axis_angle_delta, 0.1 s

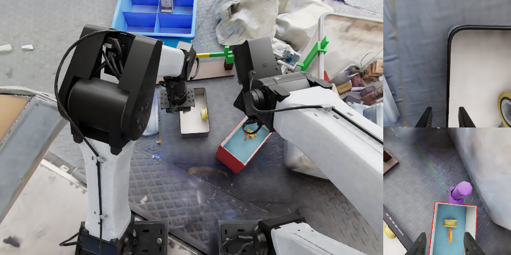R 307 -175 208, 44 -36 -83, -60 -80 3, 42. L 377 45 44, 0 0 -100, 8 -100 0, 30. Camera 56 4 659, 39 0 -92, -1 -100 0

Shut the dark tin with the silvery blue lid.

right position: 0.6 3.7 -1.7; rotation: 0.49 0.63 0.61 7.6; gripper: 4.2
left position: -0.1 0.3 4.5; rotation: -0.35 -0.94 -0.06 2.1; gripper: 3.0
